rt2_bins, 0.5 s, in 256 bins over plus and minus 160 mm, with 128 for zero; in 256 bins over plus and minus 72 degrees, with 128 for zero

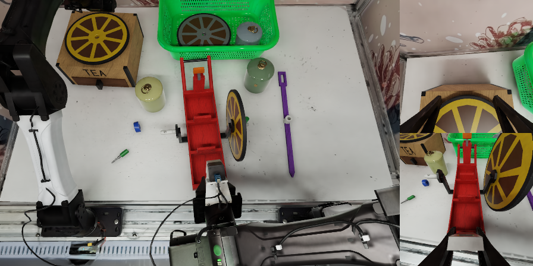R 90 -27 108, 78 11 -62, 12 -99 -3, 32. L 610 301 147, 57 -5 -82, -8 -100 1, 86. Camera -1 0 700, 34 0 -94, 0 -100 0

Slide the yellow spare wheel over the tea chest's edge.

0 128 128 128 128 128 128 255 127 128 107 128 129 128 0
